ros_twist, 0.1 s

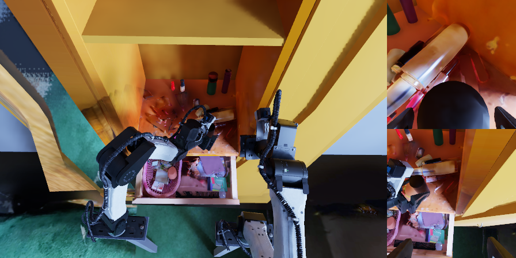R 245 -220 276, 74 10 -67, 13 -99 0, 75. L 393 -89 72, 68 -55 -48, -63 -77 0, 82. Camera -127 -37 895, 54 2 -84, 5 -100 2

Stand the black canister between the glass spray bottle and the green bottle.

right_twist: {linear: {x: 0.000, y: 0.000, z: 0.000}, angular: {x: 0.00, y: 0.00, z: 0.00}}
right_gripper: {position: 0.075}
left_twist: {linear: {x: -0.015, y: 0.015, z: -0.021}, angular: {x: 0.04, y: 0.02, z: 0.01}}
left_gripper: {position: 0.083}
